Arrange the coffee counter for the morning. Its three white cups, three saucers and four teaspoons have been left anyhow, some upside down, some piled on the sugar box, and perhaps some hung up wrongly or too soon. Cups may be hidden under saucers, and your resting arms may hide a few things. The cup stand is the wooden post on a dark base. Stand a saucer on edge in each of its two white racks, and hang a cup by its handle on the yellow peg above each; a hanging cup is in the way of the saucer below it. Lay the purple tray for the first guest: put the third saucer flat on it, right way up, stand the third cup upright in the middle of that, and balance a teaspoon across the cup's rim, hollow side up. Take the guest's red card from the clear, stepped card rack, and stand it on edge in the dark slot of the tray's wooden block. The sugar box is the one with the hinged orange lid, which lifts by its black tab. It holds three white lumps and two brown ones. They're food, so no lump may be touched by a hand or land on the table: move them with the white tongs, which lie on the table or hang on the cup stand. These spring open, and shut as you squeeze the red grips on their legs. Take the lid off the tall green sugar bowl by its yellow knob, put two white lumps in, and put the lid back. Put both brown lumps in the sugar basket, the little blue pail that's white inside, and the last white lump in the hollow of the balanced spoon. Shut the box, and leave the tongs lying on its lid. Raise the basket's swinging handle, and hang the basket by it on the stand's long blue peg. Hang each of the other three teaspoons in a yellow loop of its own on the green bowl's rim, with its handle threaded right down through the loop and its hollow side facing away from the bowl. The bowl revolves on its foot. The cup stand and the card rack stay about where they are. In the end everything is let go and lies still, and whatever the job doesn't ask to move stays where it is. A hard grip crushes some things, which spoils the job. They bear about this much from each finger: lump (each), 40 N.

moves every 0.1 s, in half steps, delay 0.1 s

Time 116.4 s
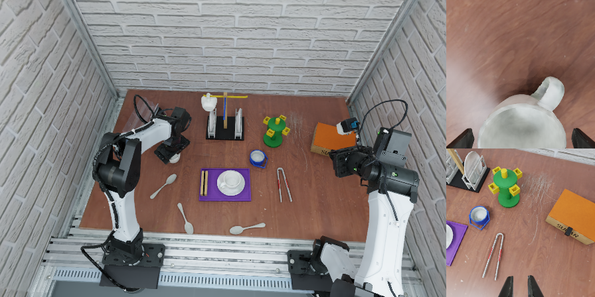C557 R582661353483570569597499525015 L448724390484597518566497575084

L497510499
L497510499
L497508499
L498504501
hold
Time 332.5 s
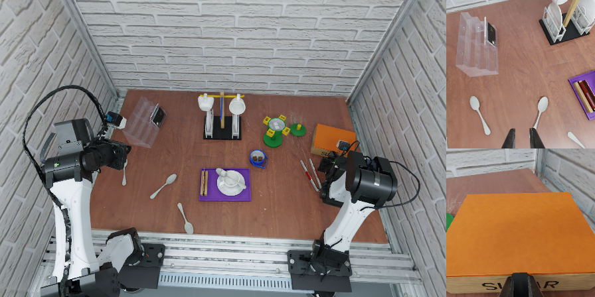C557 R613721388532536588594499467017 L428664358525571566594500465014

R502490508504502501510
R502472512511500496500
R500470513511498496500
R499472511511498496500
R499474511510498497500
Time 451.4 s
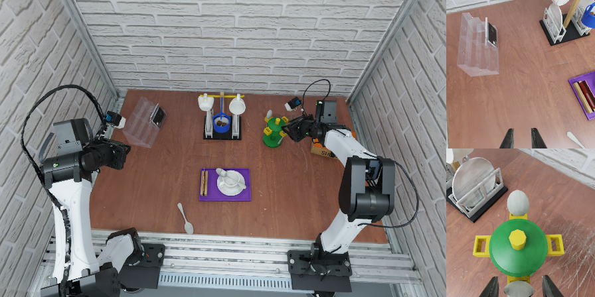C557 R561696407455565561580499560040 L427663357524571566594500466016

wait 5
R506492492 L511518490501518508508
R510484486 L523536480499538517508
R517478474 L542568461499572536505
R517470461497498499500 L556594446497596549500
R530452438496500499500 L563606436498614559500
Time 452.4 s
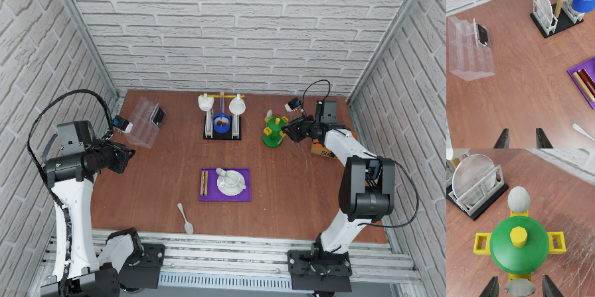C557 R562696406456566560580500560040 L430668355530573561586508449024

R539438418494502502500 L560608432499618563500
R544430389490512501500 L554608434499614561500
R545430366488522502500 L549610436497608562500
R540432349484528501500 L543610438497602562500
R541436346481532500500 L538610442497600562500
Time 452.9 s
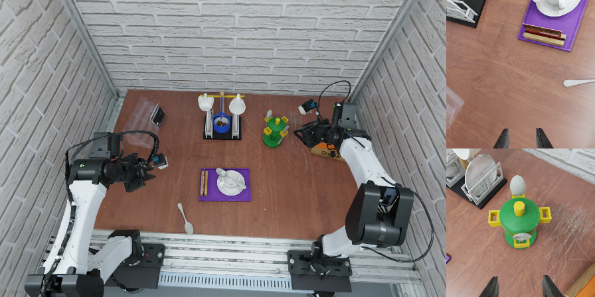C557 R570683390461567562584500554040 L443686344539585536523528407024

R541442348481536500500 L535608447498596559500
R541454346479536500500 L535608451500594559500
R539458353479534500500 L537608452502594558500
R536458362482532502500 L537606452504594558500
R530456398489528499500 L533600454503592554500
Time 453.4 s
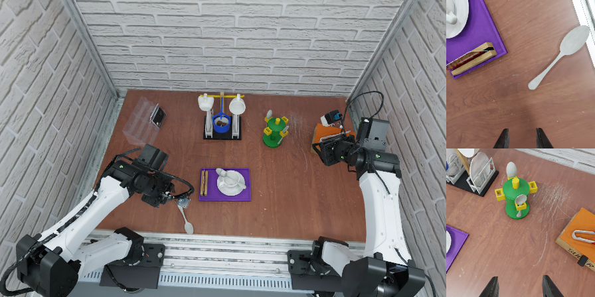C557 R578668364475570567593499536040 L455705333526596512451524416024

R527448426499522498500 L531598452502588552500
R515466455499514498500 L516582457500570544500
R510482474498510501500 L505566458498554539500
R503494484 L486542475498530528500
R503492489 L476526485499516521500
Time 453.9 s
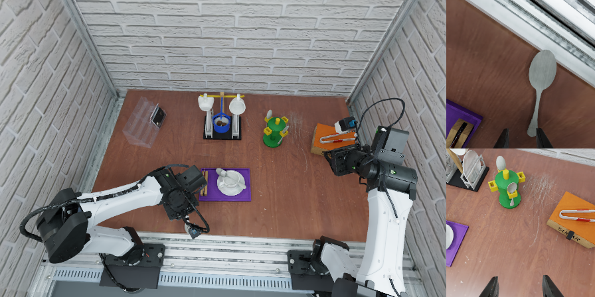C557 R582661354482571568596499527040 L465720326506600503412506452024

R503490491 L470514491499506515500
R504490492 L467512490499504515500
R504490492 L467512490497502516500
R503490495 L467512488497502516500
R501494496 L469512487496502514500
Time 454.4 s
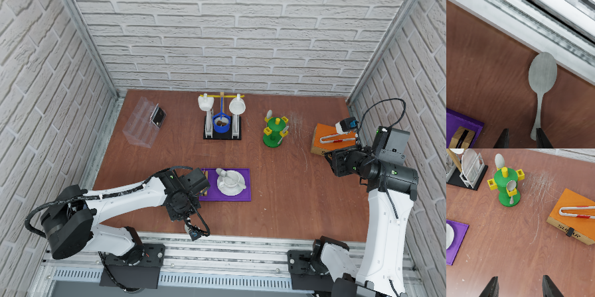C557 R582661353483571568597500525040 L466721326504600504410505456024

L473510488495502512500
L482506491497500509500
L492502494
L497500497
hold
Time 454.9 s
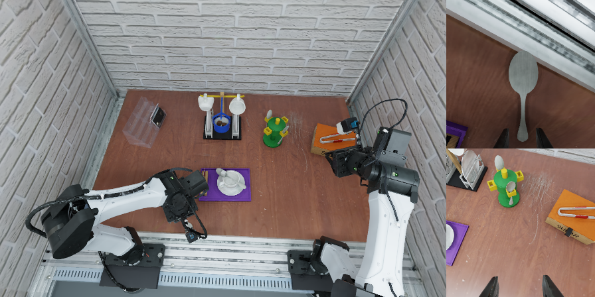C557 R582660352483571569597499524040 L462722324498600502410499457024

hold
hold
hold
hold
hold
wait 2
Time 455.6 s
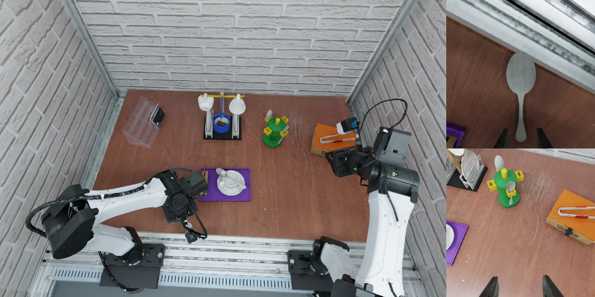C557 R582660352483571569597499524040 L461722324497600502410498456024

hold
L504516501
L504530501
L504530501
L503532501
L508528504
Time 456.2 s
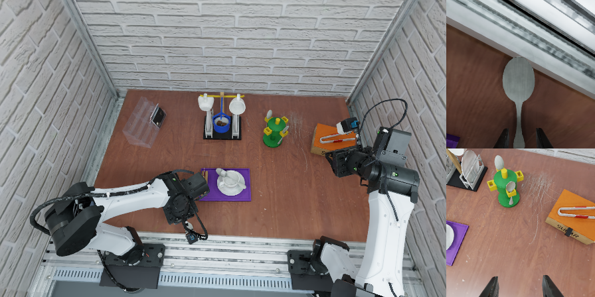C557 R582660352483571569597499524040 L461725324496600501410497456024

L506528504
L505526503
L505524503
L505522503
L505524503
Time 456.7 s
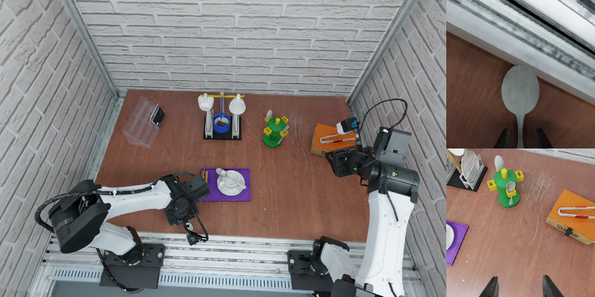C557 R582660352483571569597499524040 L461729324496600501410497456024

L505524503
L503520503
L503514503
L503508501
L503506501
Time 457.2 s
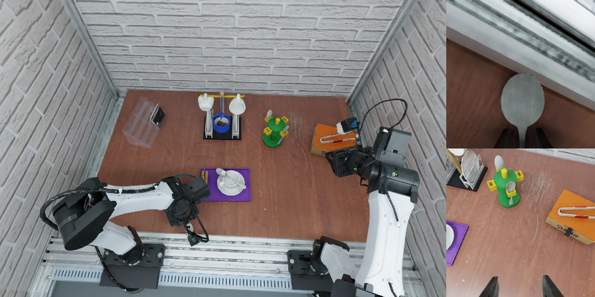C557 R582660352483571569597499524040 L462732324497600502410498456024

L500506500
L500506500
L499506498
hold
hold
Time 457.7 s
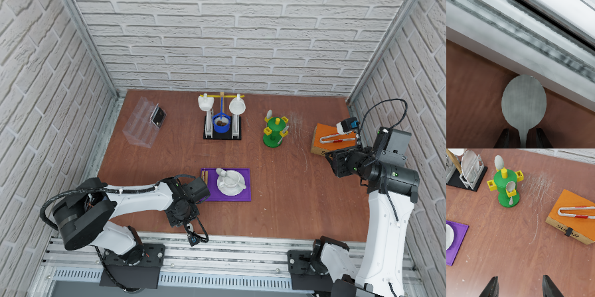C557 R582660352483571569597499524040 L462733324497600502410499456024

L500500500499502498475
L500500500499502498475
L500500500500500500491
L500500500500500500491
L500500500500500500491
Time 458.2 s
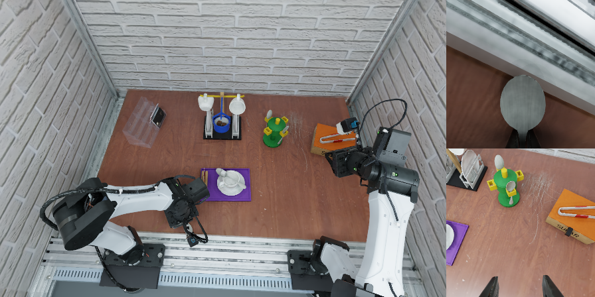C557 R582660352483571569597499524040 L461733323496600501410497456009

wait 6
L500492500
L500484500501500497491
L500466500
L500450500
L500436500
L501426502
L497444499
L494464496
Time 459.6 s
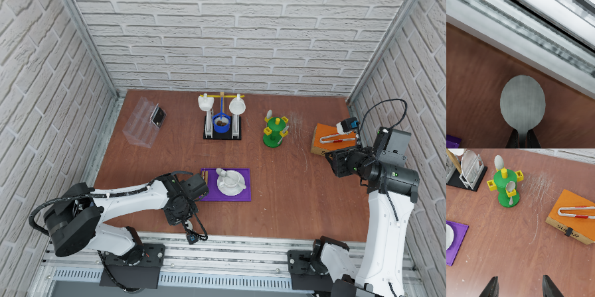C557 R582660352483571569597499524040 L462725324498600503410500456009

L491482492
L494486496
L500486500
L500486500
L503486501
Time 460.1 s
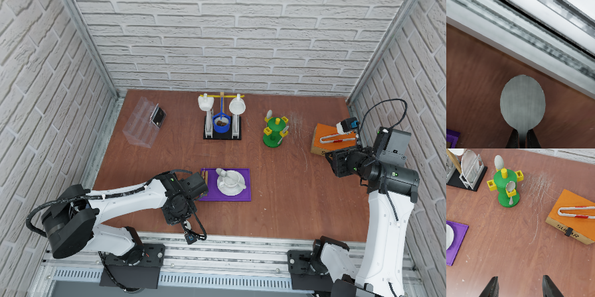C557 R582660352483571569597499524040 L461723323496600501410497456009

L503488503
L503494501
hold
hold
hold
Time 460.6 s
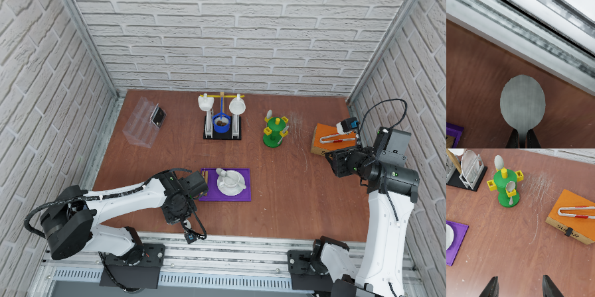C557 R582660352483571569597499524040 L461722323497600502410498456009

L521488519498490488491
L539474538495482477491
L578452567490468455491
L605440584484458438491
L627432596480450425492
L639426600479448416492
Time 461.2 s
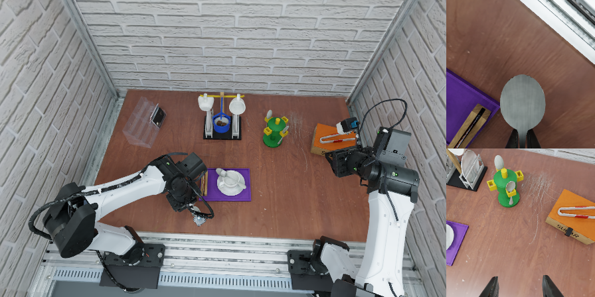C557 R582660352483571569597499524040 L471714334517599500421513441009

L639422605482448418492
L634418608482450419492
L632410617486448418492
L631402626488446416492
L631396632491444413492
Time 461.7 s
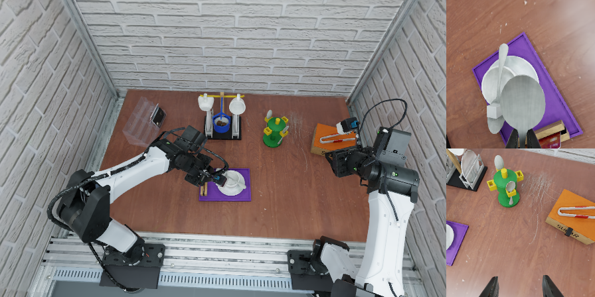C557 R582660352483571569597499524040 L492703352556583503457533416009

L629390639491444408492
L625388640493444408492
L622384644495444405492
L619384640497444404492
L614382638497442406492
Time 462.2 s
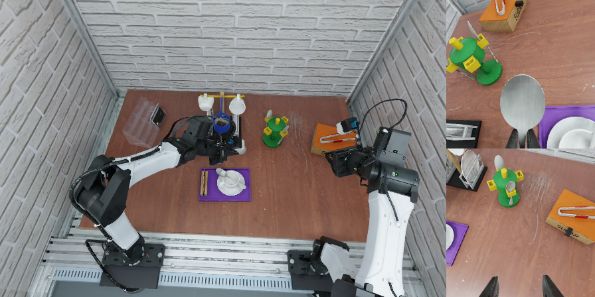C557 R582660352483571569597499524040 L513694374581554523506531405009

L606386628501444411492
L597386624502444415492
L586392617503446419492
L577400610505448425492
L566412588509460436492
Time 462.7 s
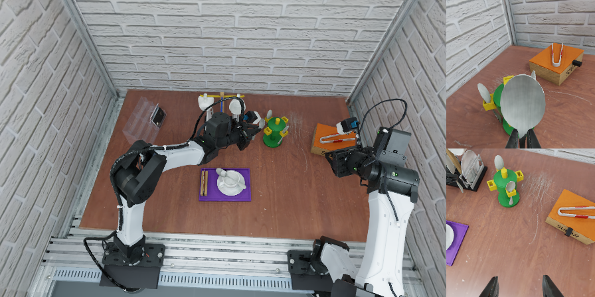C557 R582660352483571569597499524040 L535687395585524547546512412009

L557422568512470446492
L534452546512478460492
L516480531512484471492
L502484518512490479492
L500476515515492481492
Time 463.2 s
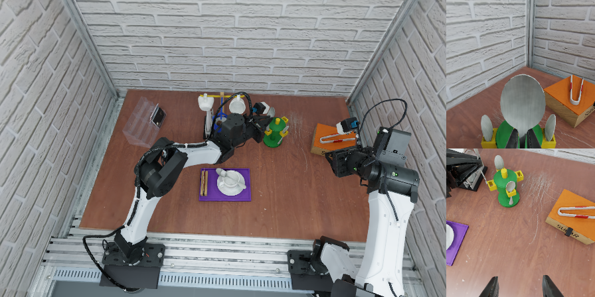C557 R582660352483571569597499524040 L545686404580511558559501419009

L499462511515494482492
L499458509517494482492
L498460507516496484492
L498462507516496484492
L500466506515496487492
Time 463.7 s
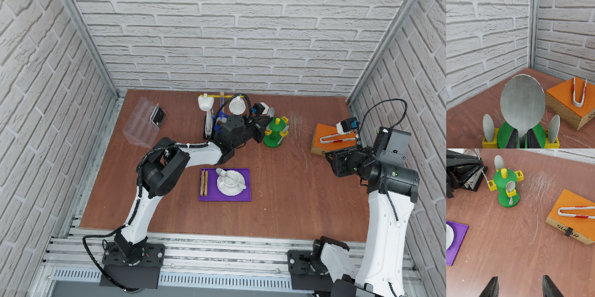C557 R582660352483571569597499524040 L545686405580509560560500420009

L499470504511498488492
L501474502510498491492
L500476500508500493492
L500482500507500496492
L502492499
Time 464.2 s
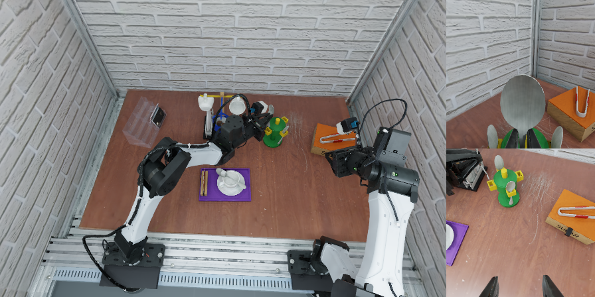C557 R582660352483571569597499524040 L545682406579502561561501421009

L502498499
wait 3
L501512497
L501518497498502501492
L501524497
L501522497
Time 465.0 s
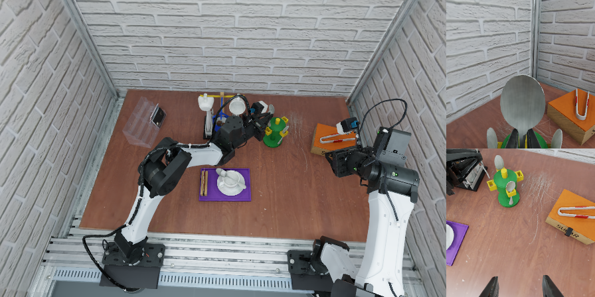C557 R582660352483571569597499524040 L545682406579500561561501421009

L499522496
L499522496
L499524496
L499524496
L496522495
